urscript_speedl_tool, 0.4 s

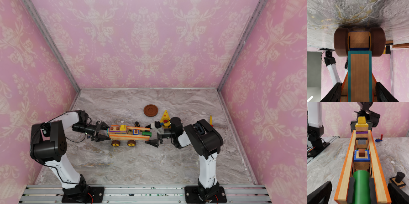R -46 778 402, -99 11 -1, -1 1 100, 92. L -263 772 404, 88 47 -1, 2 0 100, 55. Camera 872, -1 77 64, 100 1 0

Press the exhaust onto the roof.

speedl(in_tool([0.027, -0.001, -0.053, 0.00, -0.01, 0.01]), a=5) # right
rq_move(0) # right
speedl(in_tool([0.007, -0.003, -0.034, 0.00, 0.00, -0.01]), a=5) # left
rq_move(104) # left
